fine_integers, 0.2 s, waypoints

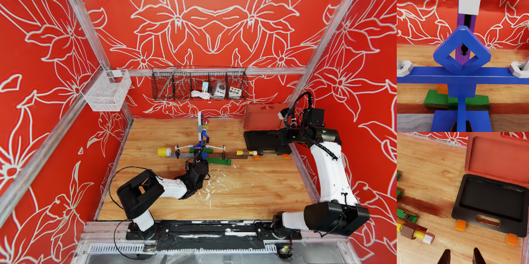R 352 -315 291, 66 19 -73, 28 -96 0, 20. L 334 59 129, 97 -9 -23, -8 -99 8, 6. Camera -138 59 881, 65 1 -76, 0 -100 -1
35203,-31512,29055,-27967,-4052,-11106,2014,33424,5881,12898,23857,-196,18709,588

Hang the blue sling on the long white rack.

35213,-31491,29080,-27963,-4056,-11112,2030,34259,5733,12572,23806,-325,18651,0
